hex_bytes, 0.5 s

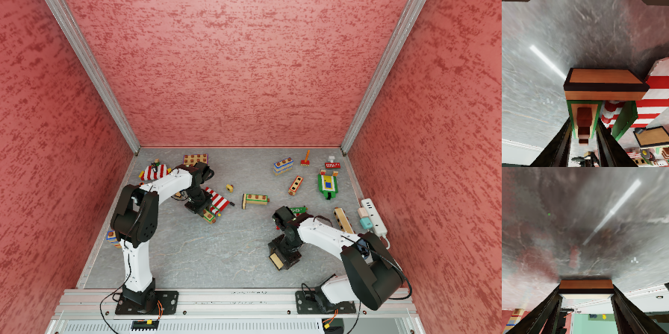R 114 877 259, -28 94 -20, 58 0 -81, 63. L -188 860 450, 14 98 -11, 60 0 80, 31. Camera 893, 1 77 63, 100 -1 0

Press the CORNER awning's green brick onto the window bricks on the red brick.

8008008008008008007707F28038037E67FF73BCEE
